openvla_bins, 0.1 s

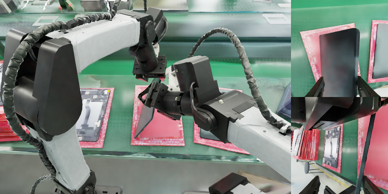R 13 12 506, -60 -2 80, 73 41 55, 67. L 33 -65 603, 25 41 88, 96 2 -28, 55. Camera 573, -3 -64 -76

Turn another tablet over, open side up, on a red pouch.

138 124 125 130 142 123 179 112 126 130 128 128 128 34
